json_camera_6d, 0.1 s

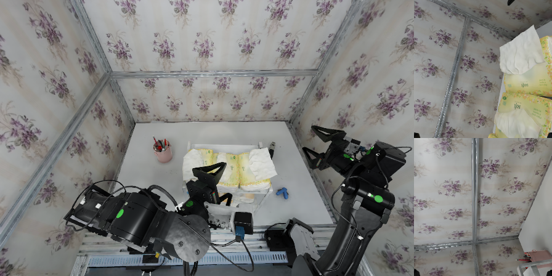R 354 6 570, -35 -59 73, 5 77 64, 93. L 45 110 414, 66 -41 63, 19 90 39, 92. Camera 876, 1 -64 -77
{"right": {"position": [0.354, 0.006, 0.570], "rotation": [0.935, -0.261, 0.241, 0.049, 0.766, 0.642], "gripper": 0.093}, "left": {"position": [0.045, 0.110, 0.414], "rotation": [0.729, 0.135, -0.671, 0.189, 0.903, 0.387], "gripper": 0.092}}

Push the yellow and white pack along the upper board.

{"right": {"position": [0.354, 0.006, 0.570], "rotation": [0.935, -0.261, 0.239, 0.050, 0.766, 0.641], "gripper": 0.093}, "left": {"position": [0.044, 0.108, 0.413], "rotation": [0.725, 0.130, -0.676, 0.196, 0.903, 0.383], "gripper": 0.093}}
